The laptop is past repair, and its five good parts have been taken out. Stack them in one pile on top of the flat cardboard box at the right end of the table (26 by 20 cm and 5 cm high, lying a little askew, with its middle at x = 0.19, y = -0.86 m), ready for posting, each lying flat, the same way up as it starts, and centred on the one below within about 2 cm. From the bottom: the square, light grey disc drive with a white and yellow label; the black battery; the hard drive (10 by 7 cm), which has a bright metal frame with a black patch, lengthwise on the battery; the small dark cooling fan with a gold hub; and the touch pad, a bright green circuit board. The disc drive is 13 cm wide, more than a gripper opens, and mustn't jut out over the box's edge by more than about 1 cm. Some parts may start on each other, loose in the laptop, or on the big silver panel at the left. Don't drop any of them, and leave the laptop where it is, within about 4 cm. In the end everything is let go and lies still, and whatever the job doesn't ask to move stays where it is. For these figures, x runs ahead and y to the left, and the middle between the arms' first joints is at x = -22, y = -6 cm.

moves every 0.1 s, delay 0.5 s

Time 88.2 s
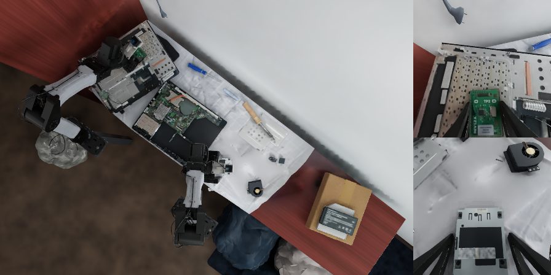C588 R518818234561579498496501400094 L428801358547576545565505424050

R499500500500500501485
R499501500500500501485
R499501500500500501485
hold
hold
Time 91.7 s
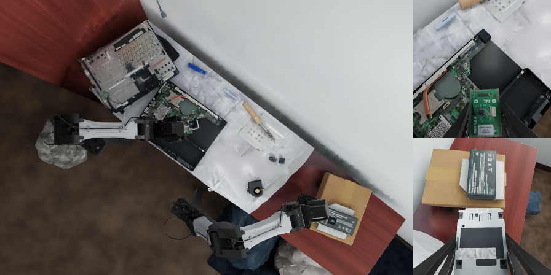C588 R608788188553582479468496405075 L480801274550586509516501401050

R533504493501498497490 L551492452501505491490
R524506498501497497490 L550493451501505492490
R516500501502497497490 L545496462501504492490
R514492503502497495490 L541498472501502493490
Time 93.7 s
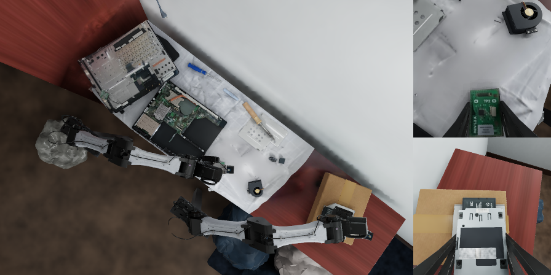C588 R640791176553582478465498406075 L515816233552585496494499400050

R506496501500500497490 L517478502501498490490
R506496501500500497490 L517478502501498490490
R506496501500500497490 L517478502500498490490
R506496501500500497490 L517478502500498490490
R506496501500500497490 L517478502501498490490
R506497501500500497490 L517478502501498490490
R505498501 L517478502501498490490
R504500501 L517478502501498490490
R503500501 L517478502501498490490
R503500501 L517478502501498490490
R503501501 L517478502501498490490
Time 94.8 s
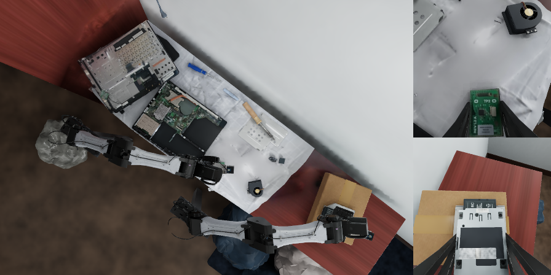C588 R640790176554581478465498406075 L515816233552585496494499400050

R502501501 L517478501500498490490
R502500501 L516479501500498491490
R502500501 L514481501500498492490
R502500500 L512484501501499493490
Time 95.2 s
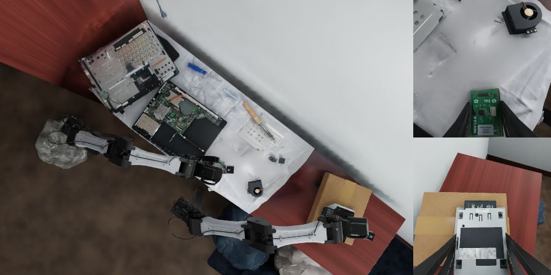C588 R641789176555581478465499406075 L515816233552585496494499400050

R502500501 L510487502501499494490
R502500501 L509488502501499494490
R502500501 L509488502501498494490
R501505501 L509493502501498494490
R500510502 L509498503501499494490
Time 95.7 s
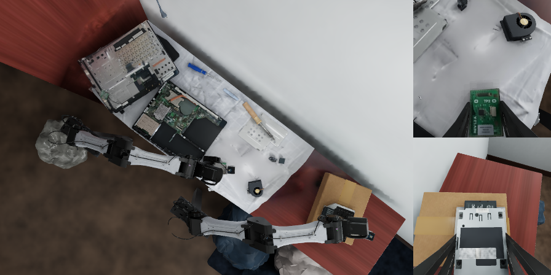C588 R641789176555581478465499406075 L517814233555583495494499400050

R500511502 L508499503500499495490
R498509501 L506503503501499496490
R500500501 L506503503501499496490
R500501502500500497490 L506505504501499496490
R499496502 L505505504501499497490
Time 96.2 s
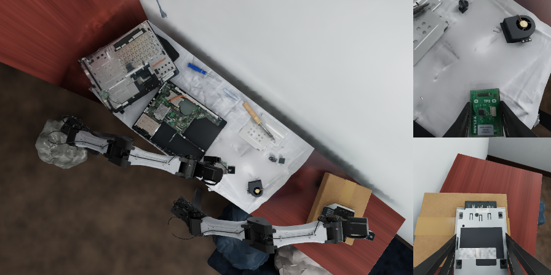C588 R641790176555581478465499406075 L518813233556583496494499400050

R496498501 L506505504501499497490
R494501501 L506506504501499496490
R492503501 L506508504501499497490
R492503501500500502520 L505507504501499497529
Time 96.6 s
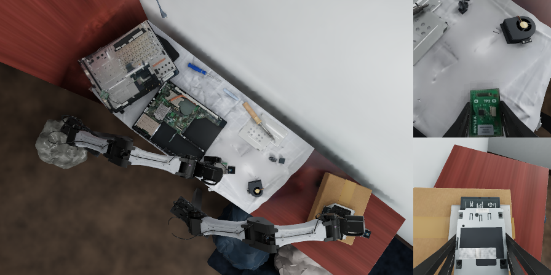C588 R641796176554581478465498406075 L518814233557582496494499400050

R492502501500500502520 L505503504501499497529
R492502500500500502516 L505501504501499497521
R492501501 L505501504501499497500
R493500501 L504501504501499497500
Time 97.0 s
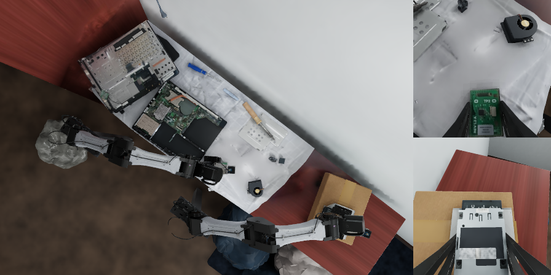C588 R643796176557579478465500406075 L518816233557582496494499400050

R494497502 L504501504501499497500
R494496501 L504501504
R494496501 L504500504501499497500
R494496501 L504499504501499497500
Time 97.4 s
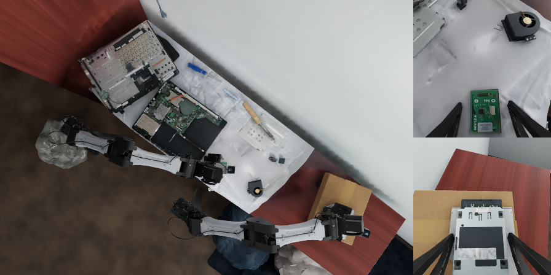C588 R642797176556580478465500406093 L518817233557582495494499400077

R494496501 L504499504501499497500
R494497502 L504499504501499497500
R494496502 L504499504501499497500
R494496502 L504499504
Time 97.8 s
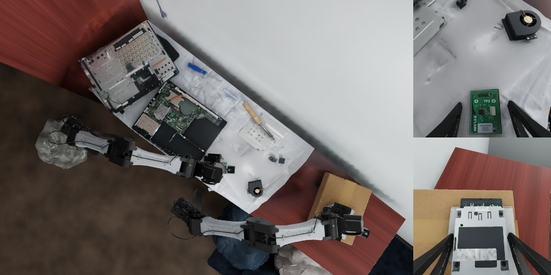C588 R642798176556580478465500406093 L518817233557582495494499400077

R494496501 L504498504501499497500
R494497501 L504498504501499497500
R494497501 L504498504501499497500
R494496501 L504498504
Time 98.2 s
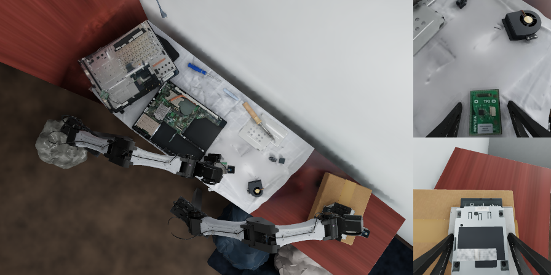C588 R642798176556580478465500406093 L518818233557582495494499400077

R495495501 L504498504
R495495501 L504497504
R495494501 L503497504
R495494501 L502497503
R495494500 L501497503
R495494500 L501497503
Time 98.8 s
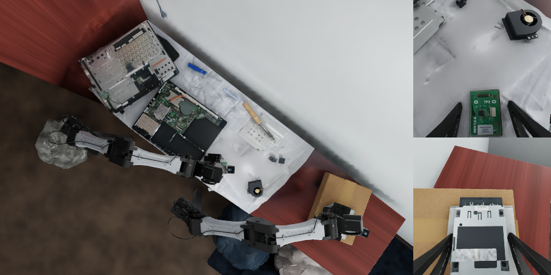C588 R642798176556580478465499406093 L518818233558581495494499400077

R495494501 L501497503
R495494501 L501497502
R495494501 L501497502
R495494501 L501497502
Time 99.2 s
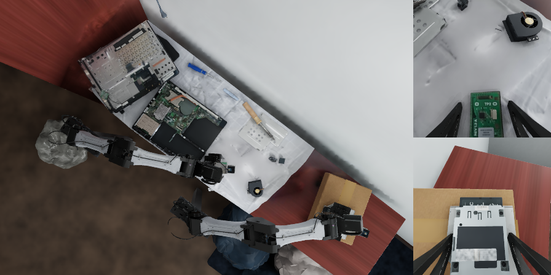C588 R642798176556580478465499406093 L519818233559581496495499400077

R495494501 L501497502
R495494501 L501497502
R495494500 L501497502
R496493500 L501497501
R496492500 L500497500
R497491501 L500497500
R497491501 L500497500
R494479502 L497484500
R490467503 L494472500
R478453507500498500500 L483456505500498500500
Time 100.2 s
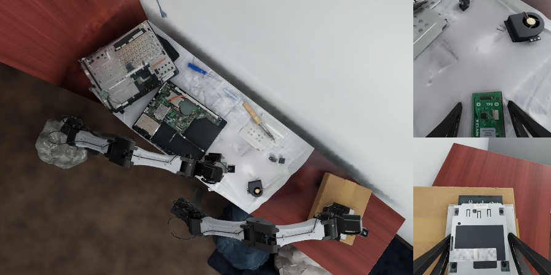C588 R641799176555581478465499406093 L519818234559581497495500400078

R467441511500497499500 L474439510499497500500
R450450518500493499500 L463435522499493500500
R436470525500489501500 L457439532498490499500
R431491528500487502500 L450453541498487500500
R437500530501485500500 L449465544498485501500
R441503530502485498500 L451468542498485501505
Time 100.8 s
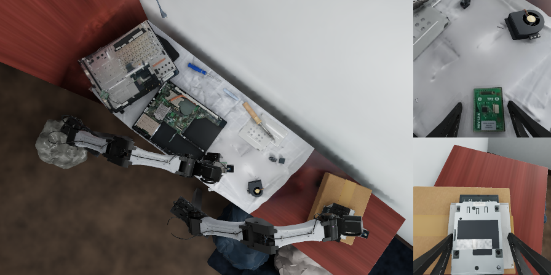C588 R639793176555581478465499406093 L516816235557582498495500400078

R443501530502485497500 L452467540498485500500
R444502530502485496500 L451465540498485500500
R444505530502485497500 L448466541498485500500
R443512529502485498500 L447468541498485501500
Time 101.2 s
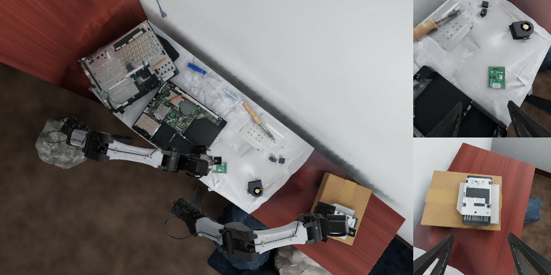C588 R618784182555582482473497404093 L502800245556583502503501400078

R443517528502486498500 L445471541499485502500
R443520527502486499500 L444473541499486503500
R442521527502486499500 L442475541499486504500
R443521526502487499500 L440476541498486505505
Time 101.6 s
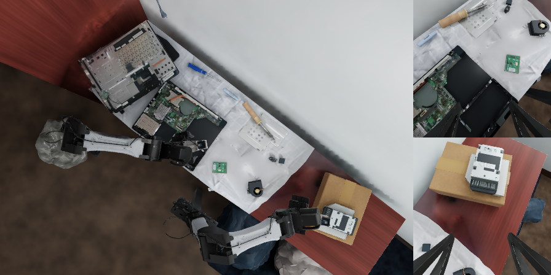C588 R596786190556582490486498401093 L486791258554583509517500401082

R442522526502487499500 L439477539498486505505
R452525522502490499500 L439478538498487506500
R463528517501493500500 L438480536497487506500
R483527509 L438480535497488506500
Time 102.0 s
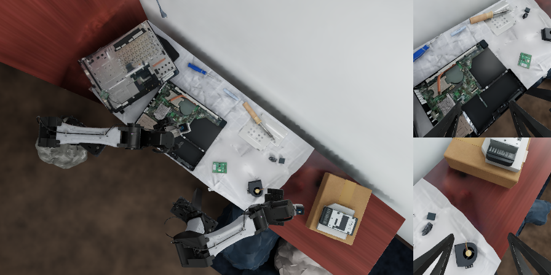C588 R576792197557582499501498400093 L471782272553583516531499405082

R497525505 L437482533496489507500
R504515502 L437482531496491507500
R504510501 L438481530495492507500
R501505500 L440478528495492506505
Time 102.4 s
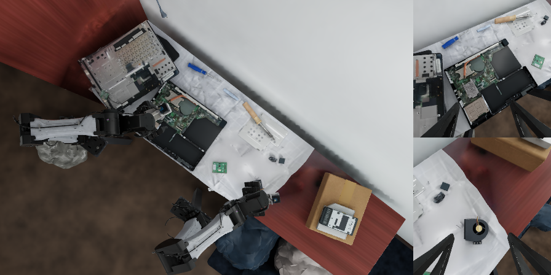C588 R558799206557582509517499401093 L455773287549584524545499411086

R500505499 L442474528496493504505
R498506498 L444472526496494503500
R497507498 L444473525496494503500
R496507498 L446473524495495503500
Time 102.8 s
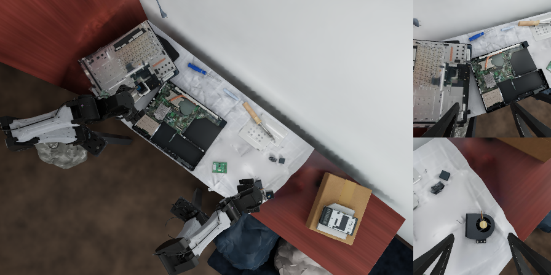C588 R555805207556582510518499402093 L437766302542585530560499420086

R497507498 L447474523495496503500
R496507498 L453477520495497503500
R496507498 L460482517494498502500
R496507498 L472488509494501502505
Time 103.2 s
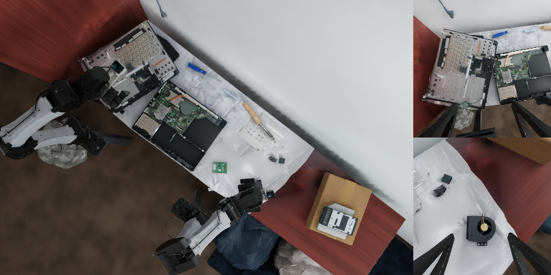C588 R556805208558581511518500402093 L418759317534587535572500430090

R496507498 L480491504494502501505
R496507498 L492494496495504500500
R496507498 L499496493496504499500
R497506499 L503497491497504498500
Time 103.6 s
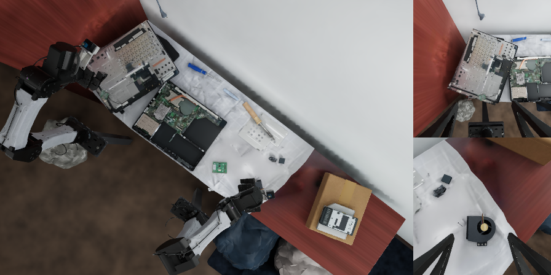C588 R556805208558581511518500402093 L400750329527588539580502441090

R499503500 L504497492497503498500
L503497493498502498500
L503497493498502498500
L503497494498502498500
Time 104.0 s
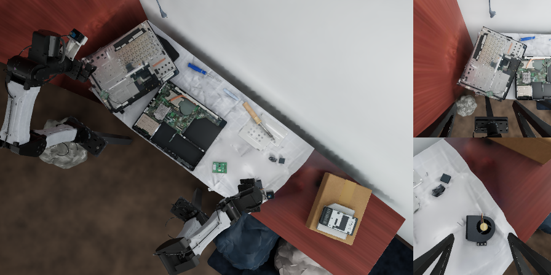C588 R556806207558581510518500402093 L392747334524590537582502443094

L503497494498502498500
L503497494498501498500
L503496494498501498500
L503497494498501498500
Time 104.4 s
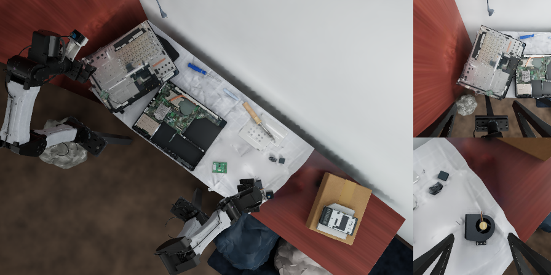C588 R555807207557582509517499401093 L392748333524590536581502441094

L503497494498501498500
L503496494498501498500
L503497494498501498500
L503496494498501498500
L503496494498501498500
L503496494498501498500
L503496494498501498500
L503496494498501498500
L503497495
L502499496
L502501498
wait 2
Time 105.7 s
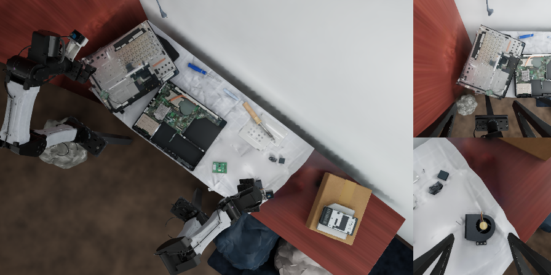C588 R555807207557582509517499402093 L393747333525590536581501441094

hold
R501503500
R503505501
R503507501
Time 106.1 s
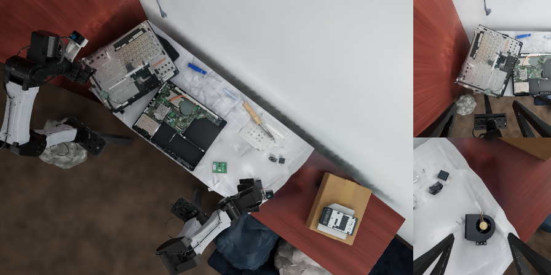C588 R555807207557582509517499402093 L393747331526590534580500440094

R503508500
R503508500
R503509500
R502511499
R501511498
R501510498
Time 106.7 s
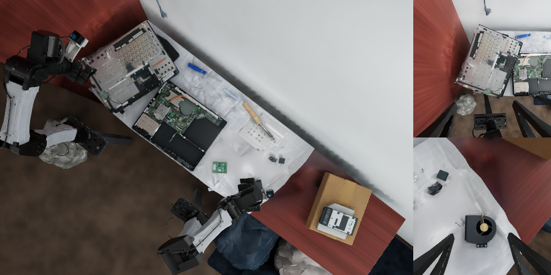C588 R556808208557582509517499402093 L393747331526590534580499440094

R500510498
R500511499
R500511498
R499512498
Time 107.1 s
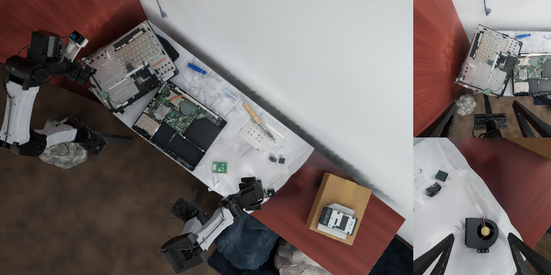C588 R558810209557582510517499402093 L393747331526590534580499440094

R500511498
R499511498
R499511497
R499511497
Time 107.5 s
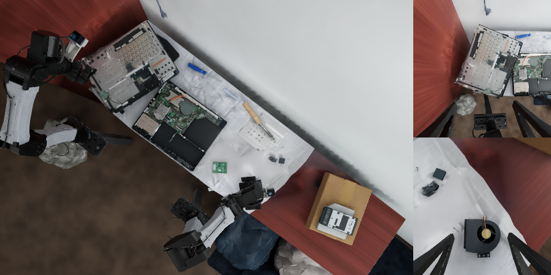C588 R558812209557582510517500402093 L393747331526590534580499440094

R498510498
R498511498
R498511498
R499511497
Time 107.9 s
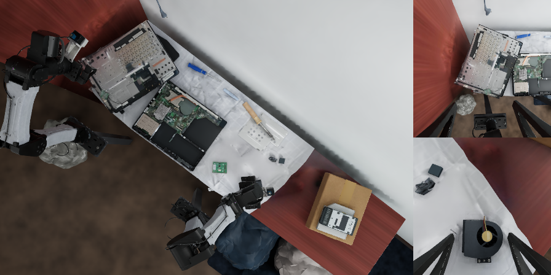C588 R558815209557582510517499402093 L393747331526590534580499440094

R498508497
R496508496
R494508495
R494508495
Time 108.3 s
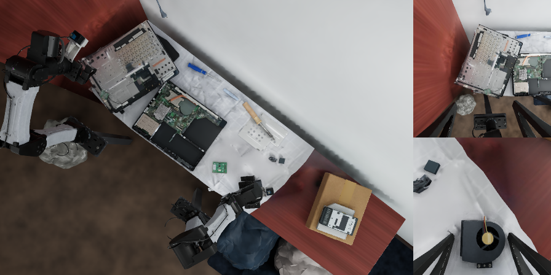C588 R558818209557582510517500402093 L393747331526590534580499440094

R494508495498499502500
R493508495498499503500
R493508494498499503500
R493508494498499503500
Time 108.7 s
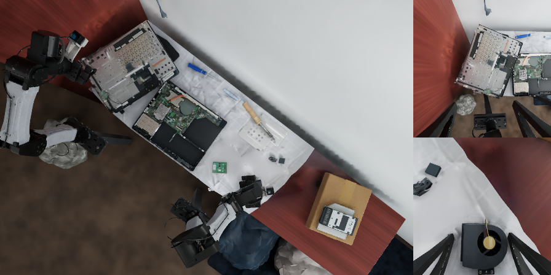C588 R559818210559580511517501401093 L393747332526590534580499440094

R493508494498499503500
R493508495498499503500
R493508495498499503500
R493508495498499503500
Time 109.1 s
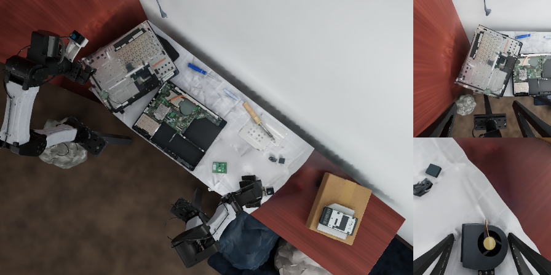C588 R559818210559580511517501401093 L393747332526590534580499440094

R493508494498499503500
R493508494498499503500
R493508494498499503500
R493508494498499503500
R493508495498499503500
R500500500500500500500
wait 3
R500500499500500500460
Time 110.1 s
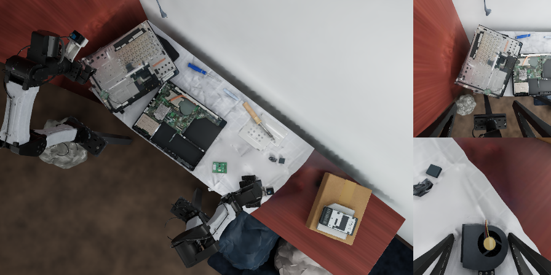C588 R560818210560580511517501401093 L393747332526590534580499440094

R500500499500500500460
R500500500500500500477
R500500500500500500480
R500500500500500500480
R500500499500500500480
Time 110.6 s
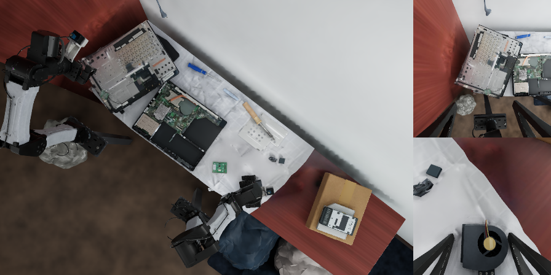C588 R560818210560579511517501401085 L393747332526590534580499440094

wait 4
R500487500
R500474500
R507455497
R516439496500501499490
R532442488500503500490
R539454480499503503490
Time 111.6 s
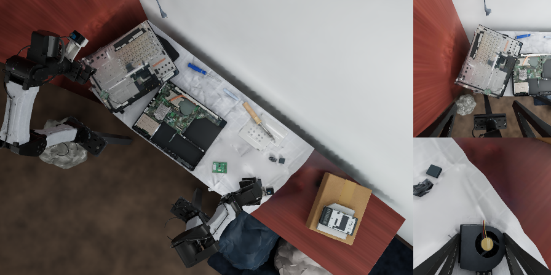C588 R560818210560579511517501401073 L393747332526590534580499440094

R544467475498503505490
R546474476498502506490
R548474480498500505490
R551471481499500504490
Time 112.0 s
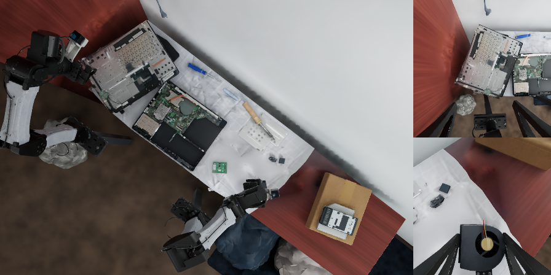C588 R564804209563577511515502401073 L393747332526590534580499440094

R554473480500501503490
R555476479500501503490
R556484478500502503490
R557489478500502503490
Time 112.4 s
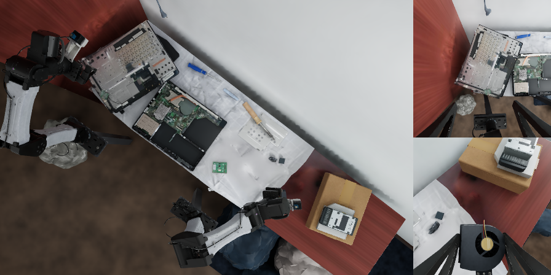C588 R581791200563578505507501400073 L393747332526590534580499440094

R558494477500503503490
R558497477500503503490
R558499476501503503490
R557501476501503503490
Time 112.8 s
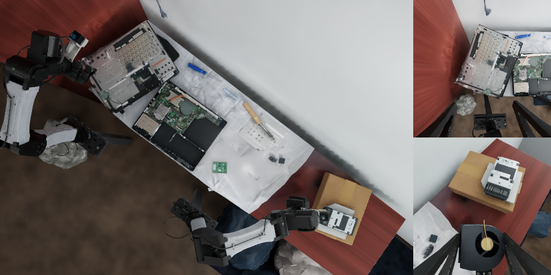C588 R602782192563578501502500400073 L393747332526590534580499440094

R548506481501503503490
R538512486501502504490
R522518494501500505490
R514520499501499505490
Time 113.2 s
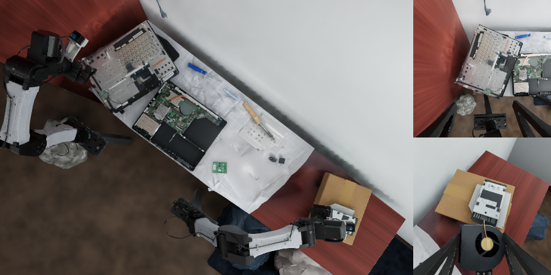C588 R623780184562578497496499400073 L393747332526590534580499440094

R503515500501499504490
R500507501501499503490
hold
hold
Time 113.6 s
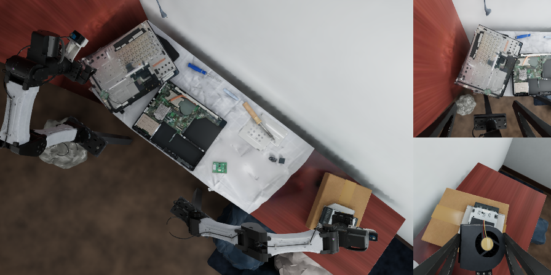C588 R642781176563577494491499400073 L393747332526590534580499440094

hold
hold
hold
R501502500
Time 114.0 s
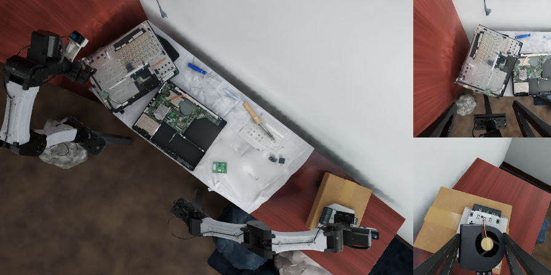C588 R643785176560580494491499400073 L393747332526590534580499440094

hold
hold
hold
hold
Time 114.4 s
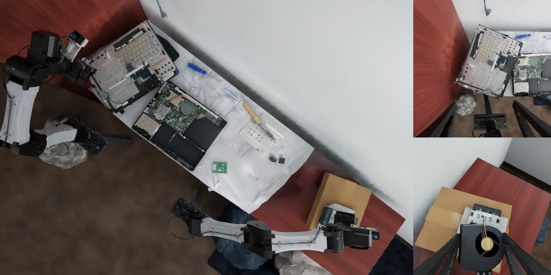C588 R643785176560580494491499400073 L393747332526590534580499440094

hold
hold
hold
R500505500
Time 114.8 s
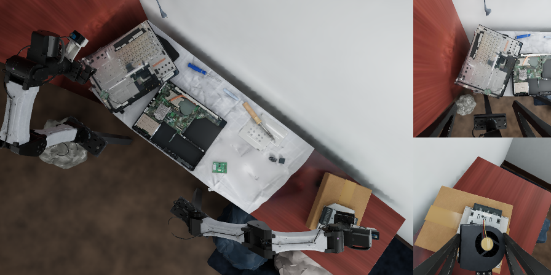C588 R644785176560580495492500400073 L393747332526590534580499440094

R500509501
R500510501
R500508501
R503502501500500497490
R503501501500500496490
R503497501500500496490
R501497501500500497490
R498500501
R496502500
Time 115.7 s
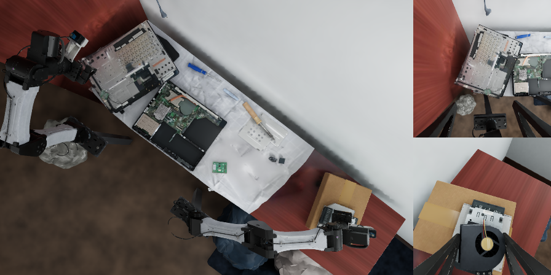C588 R643791176557582495492499400073 L393747332526590534580499440094

R495501500500500500522
R494501501500500501522
R493501500500500502518
R494499500
